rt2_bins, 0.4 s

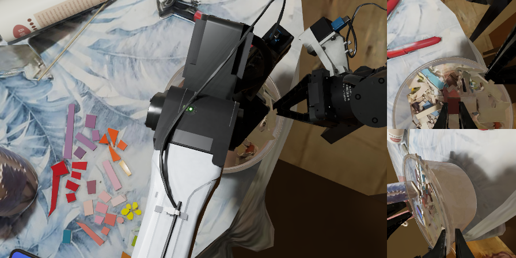R 147 -137 75, 56 52 -65, -47 -45 -76, 13. L 207 -99 108, 0 -42 -91, -100 2 -1, 14. Camera 136 70 807, 12 -13 -98, -76 -66 0

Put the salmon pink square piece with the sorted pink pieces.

0 128 128 128 128 128 128 225 128 130 129 128 128 128 227
